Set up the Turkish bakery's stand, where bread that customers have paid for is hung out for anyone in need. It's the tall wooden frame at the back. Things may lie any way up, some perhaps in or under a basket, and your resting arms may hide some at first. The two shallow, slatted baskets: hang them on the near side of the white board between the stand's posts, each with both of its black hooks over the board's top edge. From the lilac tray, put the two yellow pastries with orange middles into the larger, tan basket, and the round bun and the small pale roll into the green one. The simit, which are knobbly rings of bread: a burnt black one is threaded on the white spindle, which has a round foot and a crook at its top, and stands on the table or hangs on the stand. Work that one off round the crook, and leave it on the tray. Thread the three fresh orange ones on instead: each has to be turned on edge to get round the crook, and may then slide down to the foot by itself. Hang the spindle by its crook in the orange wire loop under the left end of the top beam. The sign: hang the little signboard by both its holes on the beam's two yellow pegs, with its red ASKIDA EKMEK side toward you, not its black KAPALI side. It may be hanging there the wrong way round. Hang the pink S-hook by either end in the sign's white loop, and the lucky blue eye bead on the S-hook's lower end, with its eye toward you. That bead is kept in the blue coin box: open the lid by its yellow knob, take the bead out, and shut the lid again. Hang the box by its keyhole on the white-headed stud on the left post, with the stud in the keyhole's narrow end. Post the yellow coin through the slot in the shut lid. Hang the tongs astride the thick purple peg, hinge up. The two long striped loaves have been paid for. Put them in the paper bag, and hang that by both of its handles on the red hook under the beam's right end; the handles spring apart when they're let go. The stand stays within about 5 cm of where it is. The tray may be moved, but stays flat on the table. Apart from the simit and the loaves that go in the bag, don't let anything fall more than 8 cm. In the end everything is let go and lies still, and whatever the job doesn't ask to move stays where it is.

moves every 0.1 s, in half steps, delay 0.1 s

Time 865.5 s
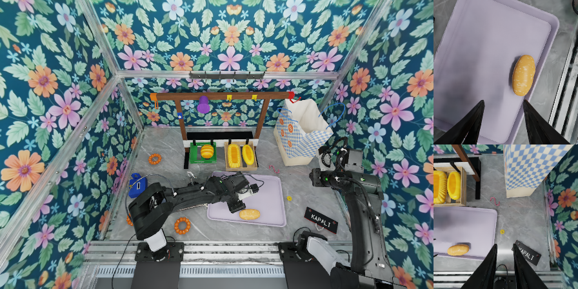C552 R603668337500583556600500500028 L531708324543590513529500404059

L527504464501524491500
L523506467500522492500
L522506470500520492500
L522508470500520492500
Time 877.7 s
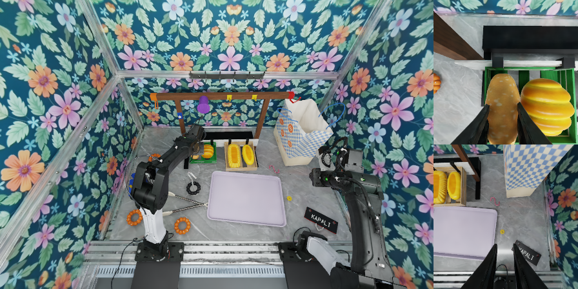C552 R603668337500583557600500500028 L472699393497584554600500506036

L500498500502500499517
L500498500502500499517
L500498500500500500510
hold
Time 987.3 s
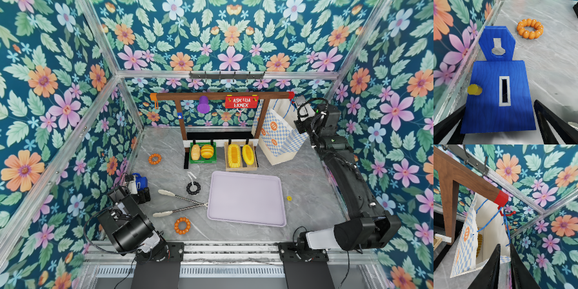C552 R594631393509528596583445509018 L401723344485566573598498522092

L483496518503494503500
L481494521503494503500
L480494523504494505500
L481496527504494505500
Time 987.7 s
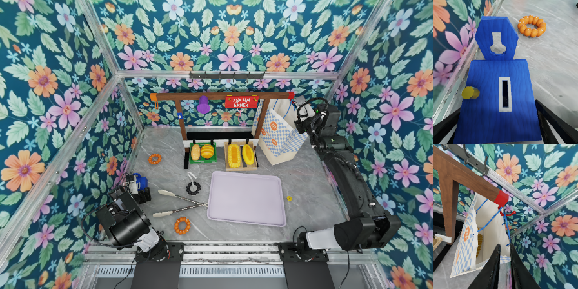C552 R594631393509528596583445509018 L401725345485566573598498522092

L479496527504494505500
L480492523504494505500
L481488519504494505500
L482484516504492505500
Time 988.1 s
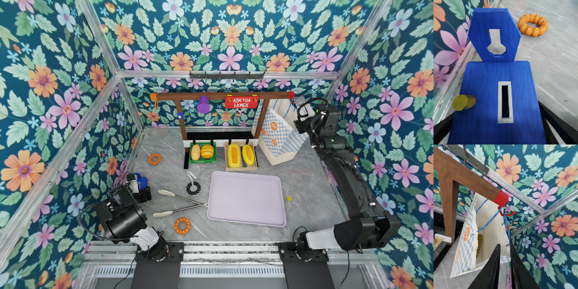C552 R594631393509528596583445509018 L401726346485566573598498522092

L483486514501492504500
L485488513501494504500
L485488511501494504491
L488490508501494502491
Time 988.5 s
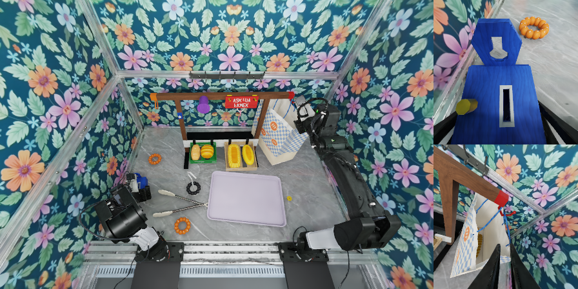C552 R594631393509528596583445509018 L400725348484565574597499522090

L493496504500496500482
L496498501500498500482
L498500501500500500482
L498500501500500500491
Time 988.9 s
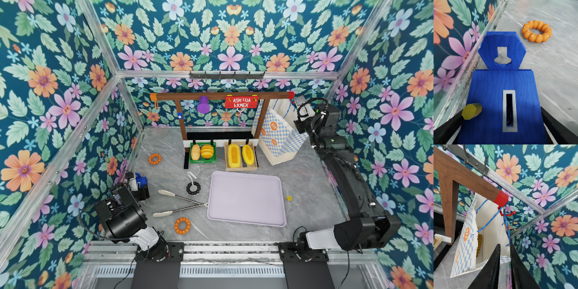C552 R594631393509528596583445509018 L399725348482565574597499524081

L498498501500500500491
L498498501500500500491
hold
hold
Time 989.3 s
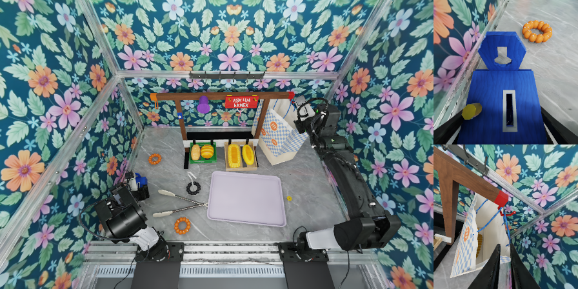C552 R594631393509528596583445508018 L399725348482565574597499524081

hold
L502460499
L502422499
L529394491503508501490
L554388485503514501490
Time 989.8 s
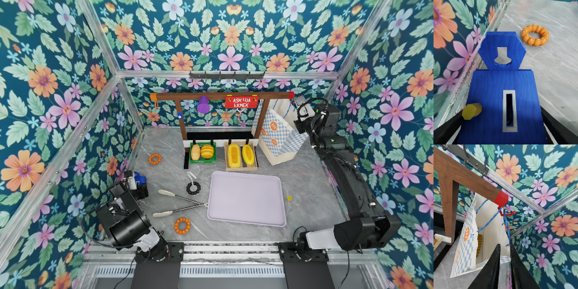C552 R594631393509528596583445508018 L398718348481565574597500525081

L583428472496522495490
L601468466491526490490
L602488464489528491490
L601486466491530492490
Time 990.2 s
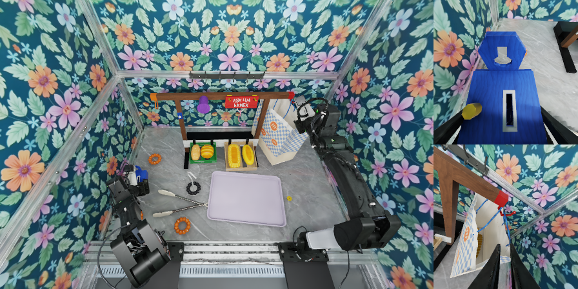C552 R594631393509528596583445508018 L408704346485563576598502518081

L599482467496532495490
L599480467496532495490
L599478469497532497490
L599478469497530497490
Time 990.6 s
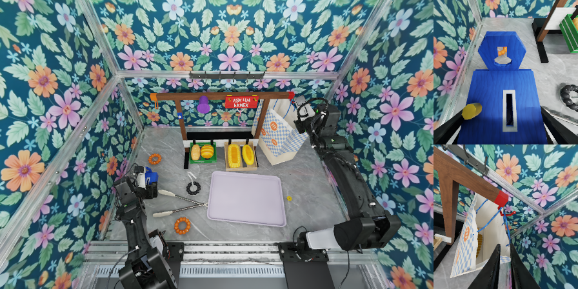C552 R594631393509528596583445508018 L422699342496565576600501505081

L595474470499528496490
L587468470499524498490
L579464471499522498490
L577464472497518499490
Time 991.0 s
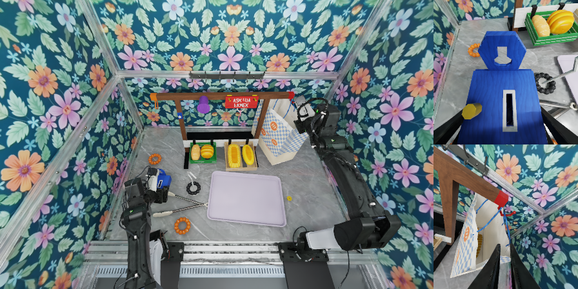C552 R594631393509528596583445508018 L438696337510565575599500487081

L575464472499516498490
L573466473499516498490
L567466473499512498490
L564462476500510500490
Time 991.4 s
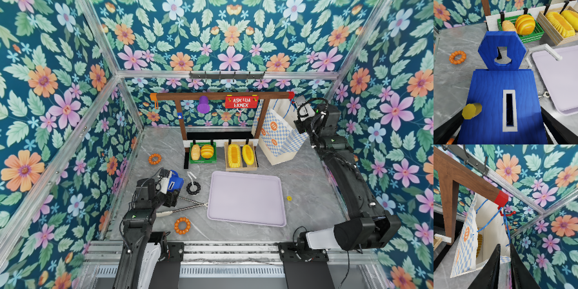C552 R594631393509528596583445508018 L453690333522565573596500471081

L564460478502510499490
L563458480504508499490
L560460483504506499490
L559458488504504499490
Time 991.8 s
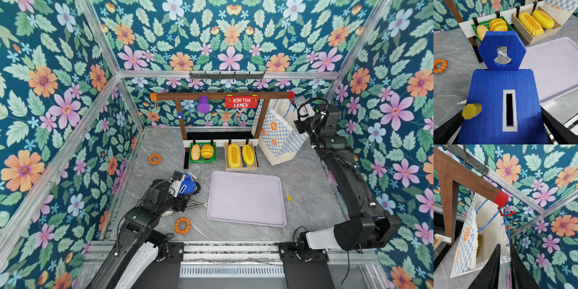C552 R594631393509528596583445508018 L467685327533566567590499456081

L560458490504504499490
L560456492506504498490
L563454493508504498490
L565454492507506496490
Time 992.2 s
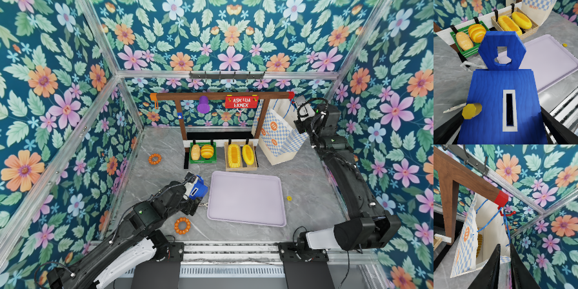C552 R594631393509528596583445508018 L480681322540568562584499446081

L567452492507506496490
L568452491506508494490
L570452490508510493490
L573452492508512493490
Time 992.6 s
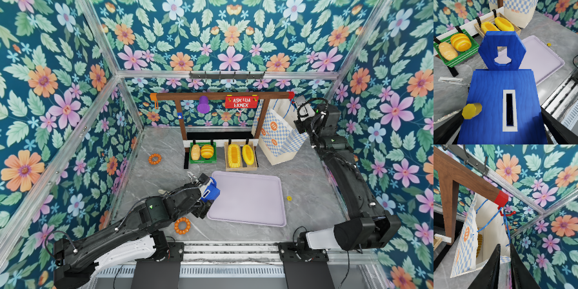C552 R594631393509528596583445508018 L492676318546568557578500437081

L577452492508512493490
L584450493508514491490
L584470507509516489490
L582494520508516487490
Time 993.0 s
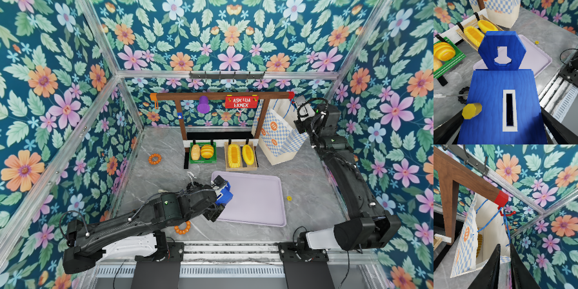C552 R594631393509528596583445508018 L505674315550570551571501429081

L577510526509518489490
L565530534509518489490
L554548538508518491490
L545558542508518491490
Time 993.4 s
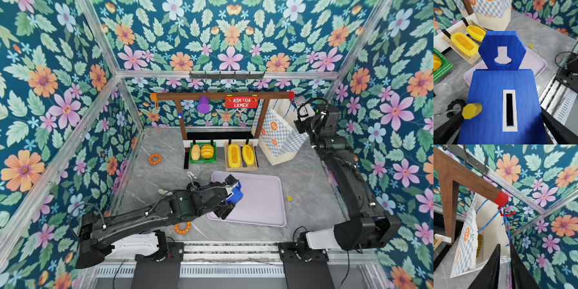C552 R594631393509528596583445508018 L514678319554569548566500425081

L556550545510522484490
L569538547513526475490
L573522544516526470490
L575516546519526469490
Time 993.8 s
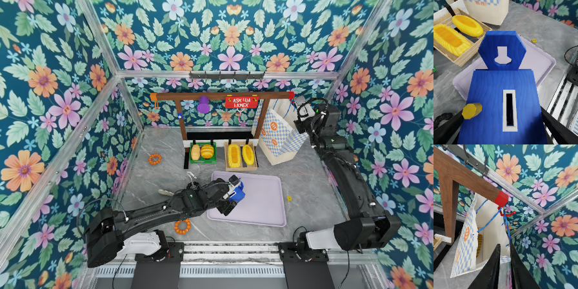C552 R594631393509528596583445509018 L519692325557570544562499422081

L576514547521526468490
L569512545521526468490
L552520540518522478490
L539524536516518484490
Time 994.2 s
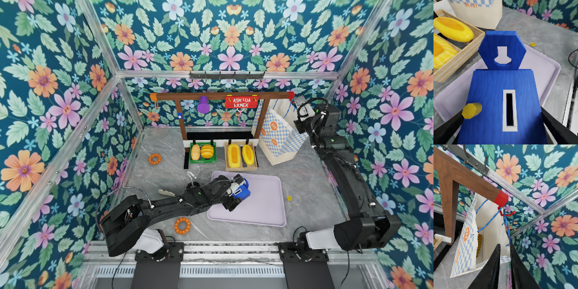C552 R594631393509528596583445509018 L526701332565564540555496417081

L531530532513516489490
L523542533511514494490
L512550526508510500490
L505548517506508500490
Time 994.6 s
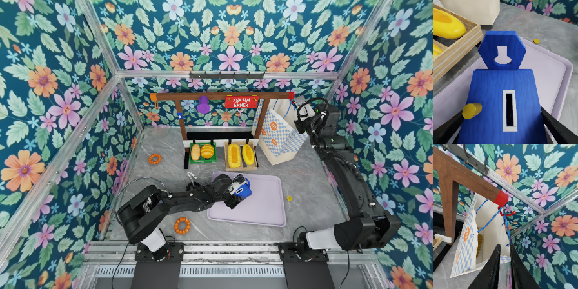C552 R594631393509528596583445509018 L529710338566564538552497415081

L504538511506508500490
L503528510506506500490
L502518508508506498490
L504512505507506496490
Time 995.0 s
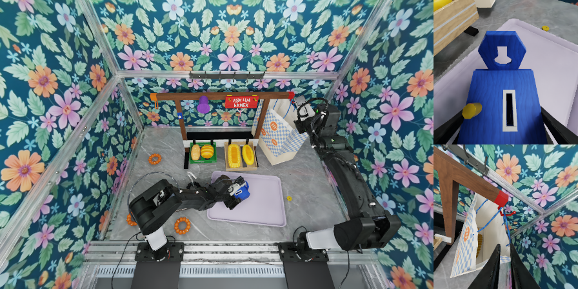C552 R594631393509528596583445509018 L529718339564568536551498414081

L504510505508504493490
L503506503506504494490
L503506503506504494490
L503506503506504494490
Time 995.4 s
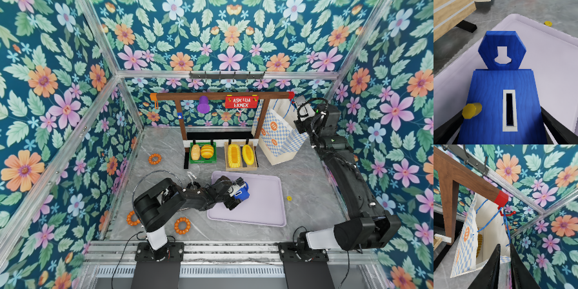C552 R594631393509528596583445509018 L529721339564568536551499414081

L503506503506504494490
L501508502506504494490
L501506502506504494490
L503504501506504494490
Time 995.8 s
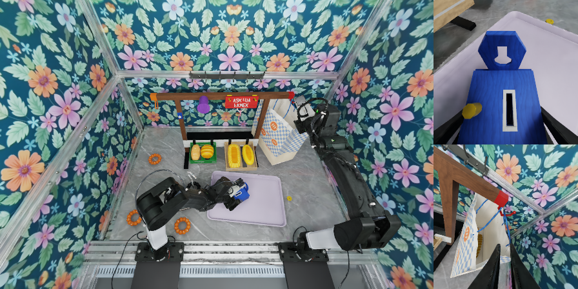C552 R594631393509528596583445509018 L529723339564568537551498414081

L503502503506504494490
L503502501507504496490
L503500501507504496490
L500500500505504496490
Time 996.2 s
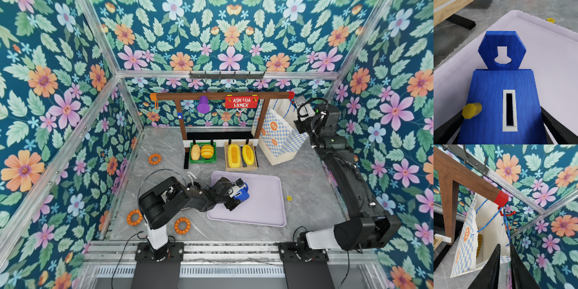C552 R594631393509528596583445509018 L529724340564567537551499414081

L500500500505504496490
L500500500505504496490
L500500500505504496514
L500500500505504496512
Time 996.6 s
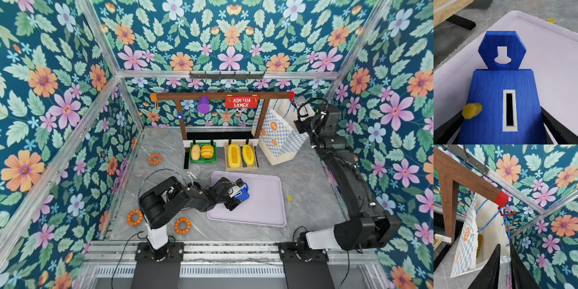C552 R594631393509528596583445509018 L529724340564567537551499414082

L499500498503504497510
L494506495
L494510494
L494510494
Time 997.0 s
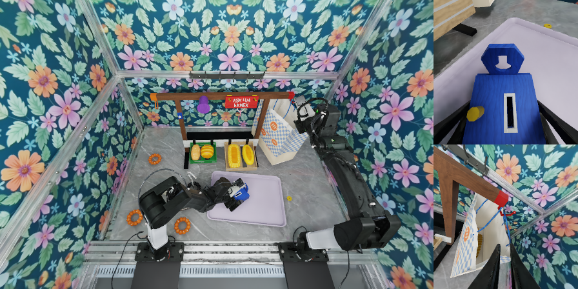C552 R594631393509528596583445509018 L530723340567564538550500413092

L482496489
L469484481
L454462475
L449438472
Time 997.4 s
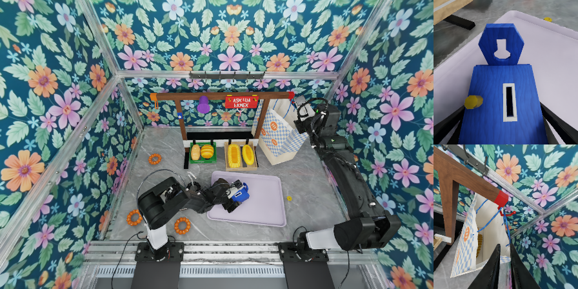C552 R594631393509528596583445509018 L527724338566566537549499413092

L460430485501516502500
L467440496497530509500
L481460506494544514500
L497462509493554517500
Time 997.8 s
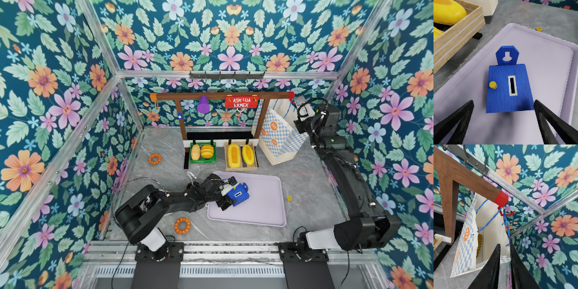C552 R594631393509528596583445509018 L520713339568564534544501410092

L506464505492560515500
L506474500490562516500
L496492493488564514460
L486496490487564511460
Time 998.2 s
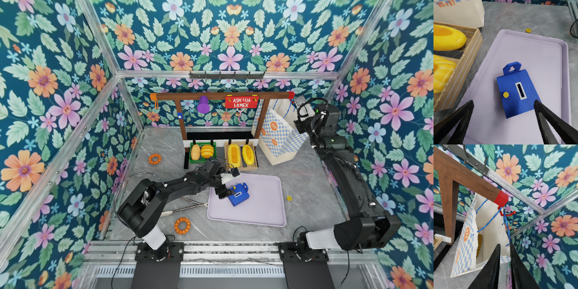C552 R594631393509528596583445509018 L522706346572568518521504402083

L475504487486560502460
L471506482486556494477
L473508475487548492486
L479500473488538487500
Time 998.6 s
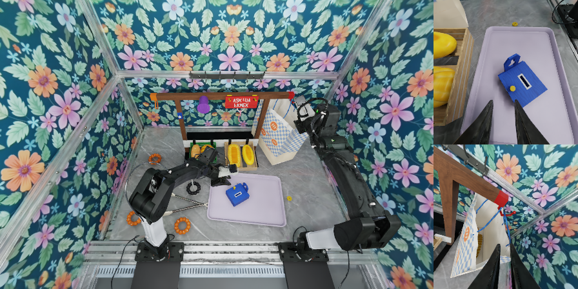C552 R594631393509528596583445509018 L519707350572569498496502400032

L486492475489530485500
L488486481491524484500
L489486487491520484500
L489486487491518484500
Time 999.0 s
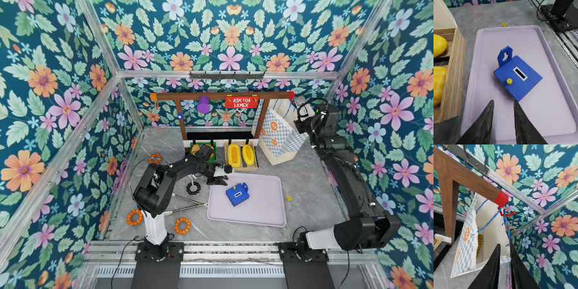C552 R594631393509528596583445509018 L516708350575565488483502401031

L490486488489516485500
L493486485488514487500
L497486484489510491500
L502486479487506493500
